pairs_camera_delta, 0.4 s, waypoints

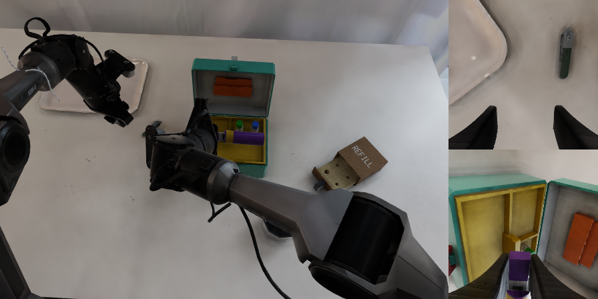R -30 -25 668, 21 -19 96, 4 -98 -20, 17. L -251 -81 758, 9 38 92, 77 56 -30, 47. Camera 693, 1 -50 -87

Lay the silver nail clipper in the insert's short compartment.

R: position x=-5 y=-4 z=+0 rotation rx=+0.6 ry=-1.0 rz=+3.8 grip=-17 | L: position x=+0 y=+0 z=+0 rotation rx=-0.2 ry=+0.1 rz=-0.6 grip=+1
